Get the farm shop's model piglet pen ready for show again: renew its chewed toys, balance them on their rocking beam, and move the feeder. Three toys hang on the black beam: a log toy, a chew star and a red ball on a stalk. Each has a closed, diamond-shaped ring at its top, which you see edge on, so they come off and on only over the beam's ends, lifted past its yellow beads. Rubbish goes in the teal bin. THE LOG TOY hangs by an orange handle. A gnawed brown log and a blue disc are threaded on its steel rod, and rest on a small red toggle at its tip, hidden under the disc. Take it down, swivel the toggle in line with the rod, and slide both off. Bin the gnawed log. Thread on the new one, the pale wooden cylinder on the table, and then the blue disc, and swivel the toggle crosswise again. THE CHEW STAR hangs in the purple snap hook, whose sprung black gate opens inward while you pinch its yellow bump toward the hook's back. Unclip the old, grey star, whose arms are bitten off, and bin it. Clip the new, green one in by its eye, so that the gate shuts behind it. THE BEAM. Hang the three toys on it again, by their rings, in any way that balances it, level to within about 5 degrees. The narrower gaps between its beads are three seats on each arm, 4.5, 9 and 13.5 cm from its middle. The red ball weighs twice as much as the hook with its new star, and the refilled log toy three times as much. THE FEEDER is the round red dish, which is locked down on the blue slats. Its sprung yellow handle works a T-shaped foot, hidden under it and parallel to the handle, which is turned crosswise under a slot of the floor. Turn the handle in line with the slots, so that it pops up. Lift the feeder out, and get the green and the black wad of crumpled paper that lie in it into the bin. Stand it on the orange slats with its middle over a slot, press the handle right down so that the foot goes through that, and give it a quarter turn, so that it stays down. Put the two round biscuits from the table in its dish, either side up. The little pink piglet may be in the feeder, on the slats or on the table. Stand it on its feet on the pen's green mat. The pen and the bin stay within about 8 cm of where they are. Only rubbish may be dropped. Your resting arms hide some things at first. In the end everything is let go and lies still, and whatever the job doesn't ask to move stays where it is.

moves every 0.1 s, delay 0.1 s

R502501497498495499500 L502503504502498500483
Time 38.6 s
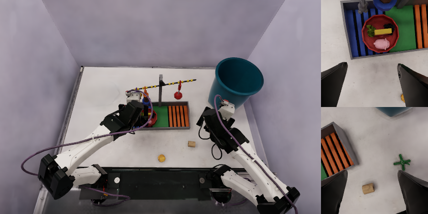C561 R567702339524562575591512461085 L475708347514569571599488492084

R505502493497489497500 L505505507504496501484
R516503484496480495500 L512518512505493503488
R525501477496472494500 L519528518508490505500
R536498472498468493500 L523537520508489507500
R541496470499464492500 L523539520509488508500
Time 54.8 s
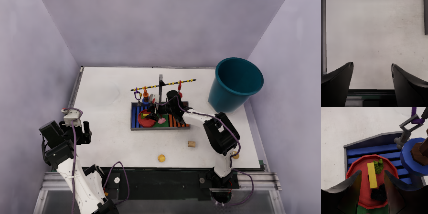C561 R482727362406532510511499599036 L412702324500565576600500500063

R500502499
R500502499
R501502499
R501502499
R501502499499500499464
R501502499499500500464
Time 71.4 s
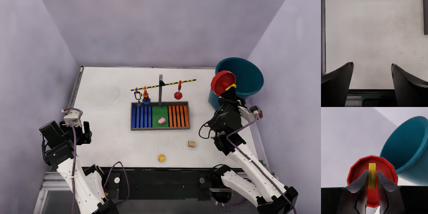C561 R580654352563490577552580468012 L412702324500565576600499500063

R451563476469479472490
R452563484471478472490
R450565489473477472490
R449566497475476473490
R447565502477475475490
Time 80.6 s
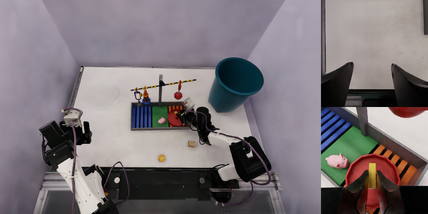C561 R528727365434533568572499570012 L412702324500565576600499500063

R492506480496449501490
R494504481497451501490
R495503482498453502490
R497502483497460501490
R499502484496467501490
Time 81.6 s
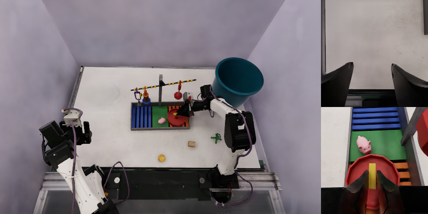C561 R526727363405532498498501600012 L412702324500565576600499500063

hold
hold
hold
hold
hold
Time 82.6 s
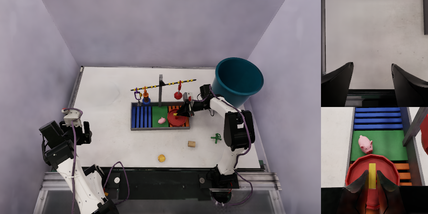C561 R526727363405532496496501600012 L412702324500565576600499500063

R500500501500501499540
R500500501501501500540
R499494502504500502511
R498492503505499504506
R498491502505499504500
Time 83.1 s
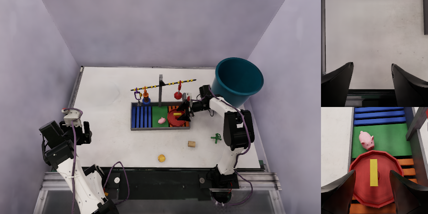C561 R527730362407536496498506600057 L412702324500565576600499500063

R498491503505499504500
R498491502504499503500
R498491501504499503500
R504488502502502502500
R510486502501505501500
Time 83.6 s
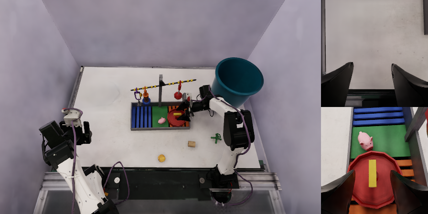C561 R526730363406535496498504600058 L412702324500565576600499500063

R521480501499512496500
R530477501497517492500
R528471498497524480500
R523467497497529469500
R513463496500536465500
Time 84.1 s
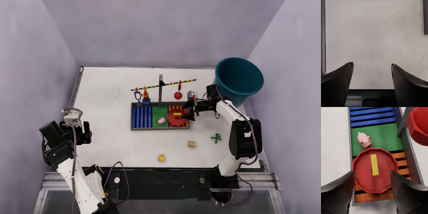C561 R533720362409541510511502599058 L412702324500565576600499500063

R506460497502542466500
R506461503505550473500
R510462511508556480500
R513461519513560490500
R514456526519561498500
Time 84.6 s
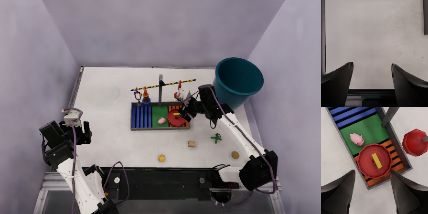C561 R529703356436564544545485588058 L412702324500565576600499500063

R512453531523560509500
R511453533525558517500
R511458534525555524500
R510459534525553528500
R509462532525547530500
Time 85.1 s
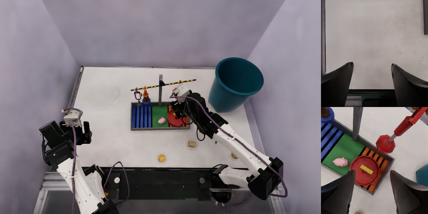C561 R527692359464549579581475553058 L412702324500565576600499500063

R508464530524543530500
R507476525518533523500
R506487520512526516500
R508492514508518510500
R508494510505514506500
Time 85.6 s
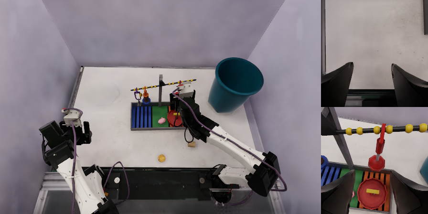C561 R526684367487523596599493515058 L412702324500565576600499500063

R508496508504511504500
R507498507503510502500
R506498507503509502500
R506499507503508501500
R506499506502507501500
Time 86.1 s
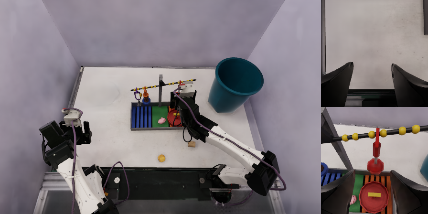C561 R527683368492521598600496509058 L412702324500565576600499500063

R505499504502506500500
R505498502501504500500
R503498501
hold
hold
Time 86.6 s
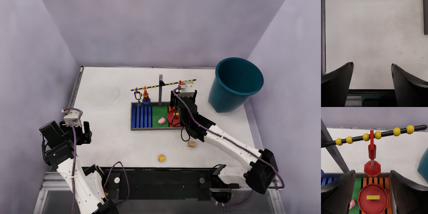C561 R528683369498519598600496503058 L412702324500565576600499500063

hold
hold
R498499506500498500470
R496498513500498501470
R495499524500498500478
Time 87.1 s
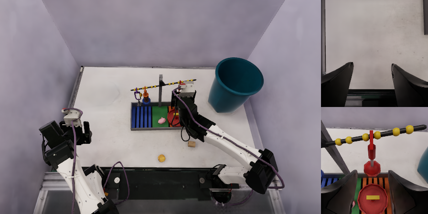C561 R528683369498519598600496503040 L412702324500565576600499500063

R495498533
R497495533
R498493528502498501500
R497490517502497501500
R495488509503497500500
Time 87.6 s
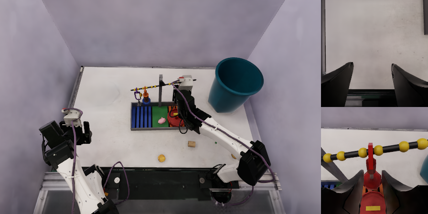C561 R528687379499521598600497501028 L412702324500565576600499500063

R496488505503497500500
R497489504503497500500
R497490503502497500500
R497491503502497499500
R499492503
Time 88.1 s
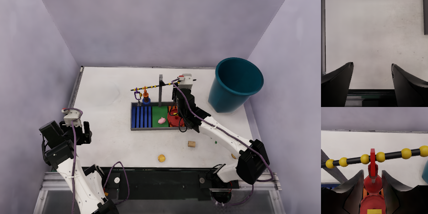C561 R527685380498520598600497503028 L412702324500565576600499500063

R500494502
R500497501
hold
hold
R500499500500501501472
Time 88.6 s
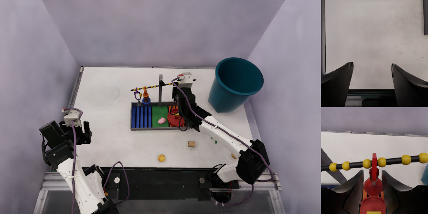C561 R527684381496519598600496505028 L412702324500565576600499500063

R500500500500501501472
R500500500500501501482
R500500500500501500487
R500500500500501500487
R500500500500501500487
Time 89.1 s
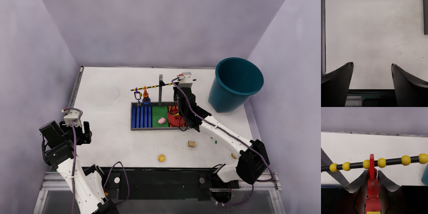C561 R527683381496519598600496505014 L412702324500565576600499500063

R501501500
R502502499
R501500499
R500498499
R500497499
R501496500
R500498499
hold
R500503499
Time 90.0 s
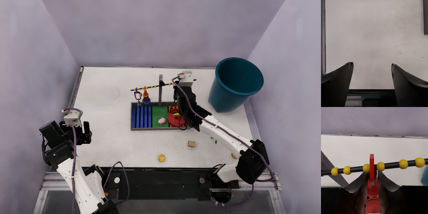C561 R527681381497518598600497503014 L412702324500565576600499500063

R500503498
R502503498
R505502498498500499490
R505501498
R504500499
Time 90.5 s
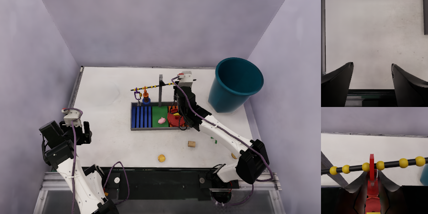C561 R527682381497519598600496503014 L412702324500565576600499500063

R502499498
R501497499
R501497499
R501497499
R501497499
R501497499
R501497499
R501497499
R501496499
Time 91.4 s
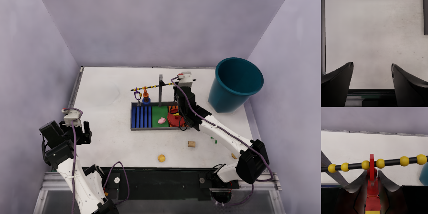C561 R528683381497520598600495504014 L412702324500565576600499500063

R501497499
R501497499
hold
hold
hold
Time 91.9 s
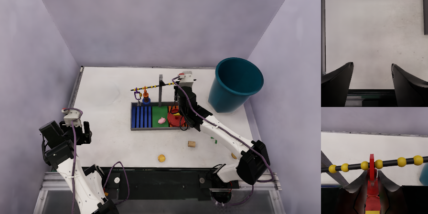C561 R528682381497520598600496504014 L412702324500565576600499500063

hold
R504500500500499500490
R509499501
R516498501
R521498500499498499490
R522501499498498498490
R524502499
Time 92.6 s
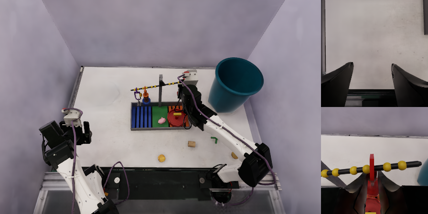C561 R532680381496519598600498504014 L412702324500565576600499500063

R518504499499500498490
R513506499
R509505500500501497490
R504505500
R501511500499500497490
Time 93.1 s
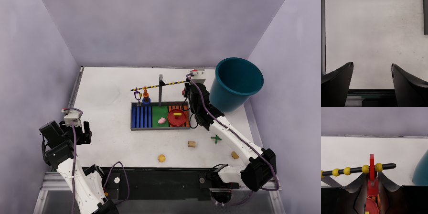C561 R539677381496519598600500504014 L412702324500565576600499500063

R501516500499499496490
R501516500499499496490
R501515500499499496490
R500509501
R500506501
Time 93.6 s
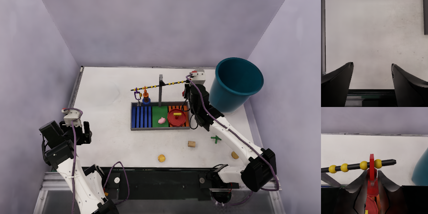C561 R539680381497520598600499504014 L412702324500565576600499500063

R500506501
R500506501
R500506501
R500505501
R499502501
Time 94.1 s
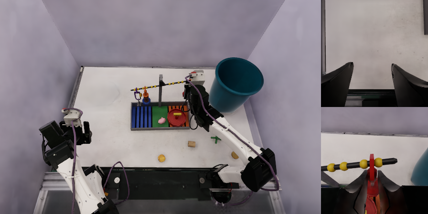C561 R539681381496520598600497504014 L412702324500565576600499500063

R499502500
R500502500
R500502500
R500502500
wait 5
R499502500500500501536
R499502500500500501536
R500502500500501500532
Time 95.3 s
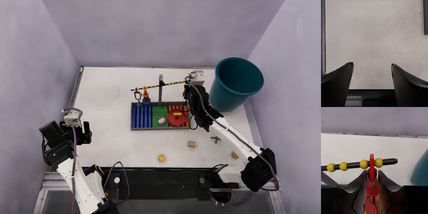C561 R539681381496519598600496505031 L412702324500565576600499500063

hold
hold
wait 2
R502502494
R504502488498502499500
R504498474
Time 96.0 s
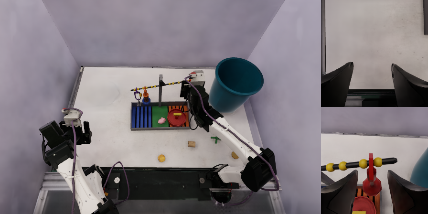C561 R539682381497520598600496504049 L412702324500565576600499500063

R503490461500502501500
R490489459501499502500
R480493466502498503500
R459506482500495502500
R444520492499493500500
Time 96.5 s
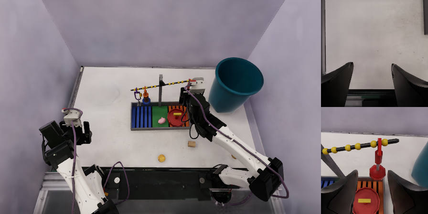C561 R536677370495516598600498506049 L412702324500565576600499500063

R434524499499492500500
R429522501499492501500
R429513502501492503500
R428502503503492505500
R427497503504491506500
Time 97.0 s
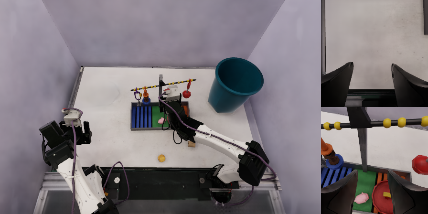C561 R512691367483523596598493519049 L412702324500565576600499500063

R427499503503491506500
R431501502503491505500
R434502502502492504500
R450499501502494504500
R462494501502495504500
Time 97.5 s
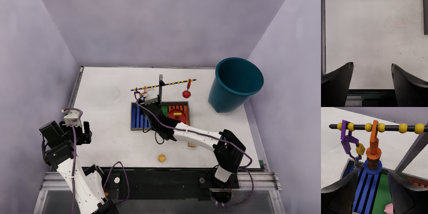C561 R484698367471522593595494531049 L412702324500565576600499500063

R478490501502497504500
R486487502502498504500
R489487501501498503500
R490489500501498503500
R490490500
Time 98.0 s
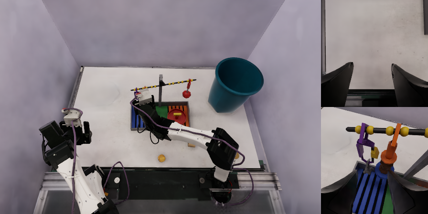C561 R479698368469520593594495533049 L412702324500565576600499500063

R491492500
R492493500
R494497499
R497500499
R499502499
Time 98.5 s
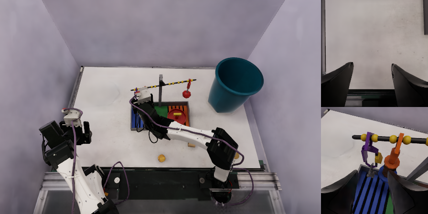C561 R477696368467519593594497534049 L412702324500565576600499500063

hold
hold
hold
R502501502499506499500
R504502503499511498500
R503500506499518497500
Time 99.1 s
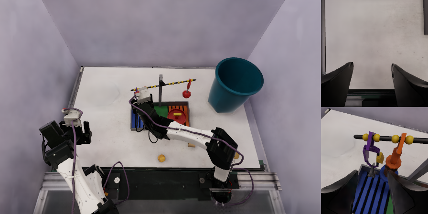C561 R476695368467519593594497534049 L412702324500565576600499500063

R504501507499523497500
R503500509499524497500
R503500509499524497500
R505501511499520497500
R506501513499515497500
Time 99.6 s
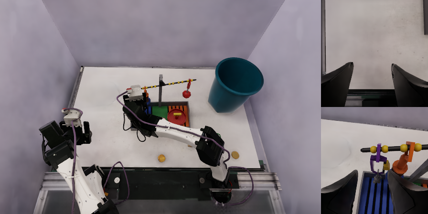C561 R471693371486518597599499515049 L412702324500565576600499500063

R509505516499510496500
R510507519499507496500
R510507519500505496500
R512507521500505497500
R512506516500504497500
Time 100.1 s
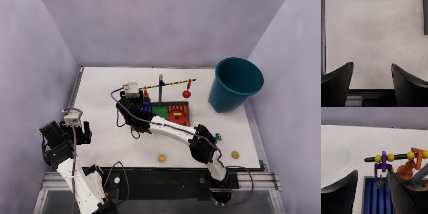C561 R469693375493518598600499508049 L412702324500565576600499500063

R509502511500503497500
R507500507500502498500
R506499505
R506501505500502497500
R507502505500502497500
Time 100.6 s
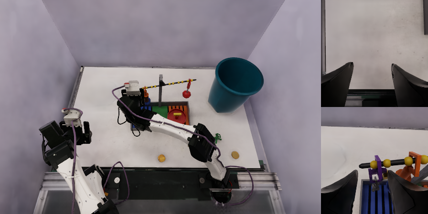C561 R470694377495518598600499506049 L412702324500565576600499500063

R506502504500502497500
R506502503500502497500
R504502502
R503501501
R502501500
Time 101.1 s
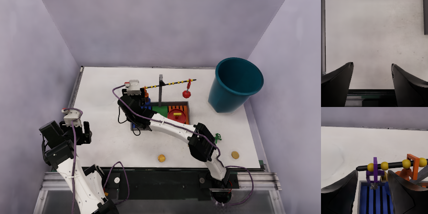C561 R471694379496518598600497505049 L412702324500565576600499500063

R502500500
R502499500
hold
hold
hold
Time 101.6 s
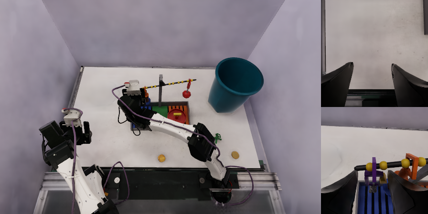C561 R472695379497519598600496504049 L412702324500565576600499500063

hold
hold
hold
hold
hold
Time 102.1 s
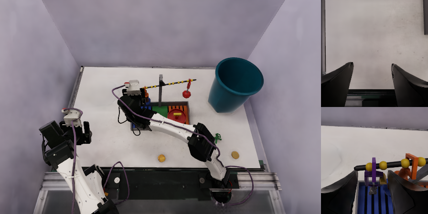C561 R472695379497519598600495504049 L412702324500565576600499500063

hold
hold
R500499499500499501490
R500499500500499501490
R500499500500499501493
hold
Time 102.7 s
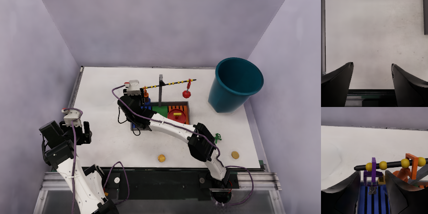C561 R472695379497519598600495504039 L412702324500565576600499500063

hold
hold
R499502499
R499503500
R499507500
